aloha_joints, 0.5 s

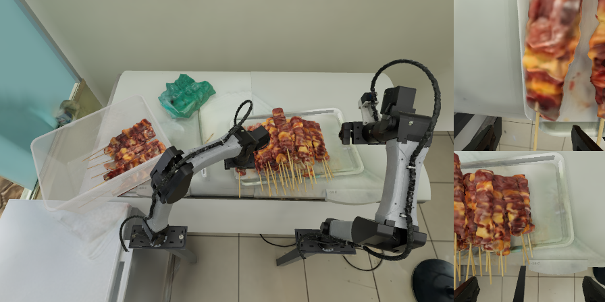R joints -12 76 99 -85 -5 -12, 272 -350 306, 47 -1 -88, 2 -100 2, 93. L joints -52 116 95 -67 -8 -56, 264 14 82, 14 5 -99, 8 -100 -4, 70. Camera -151 34 973, 47 3 -88, 3 -100 -2
[-0.903, 2.020, 1.656, -1.163, -0.138, -0.973, 0.75, -0.205, 1.335, 1.725, -1.477, -0.092, -0.212, 1.00]

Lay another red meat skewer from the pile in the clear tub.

[-0.859, 2.076, 1.752, -1.156, -0.137, -0.887, 0.75, -0.205, 1.335, 1.725, -1.477, -0.092, -0.212, 1.00]
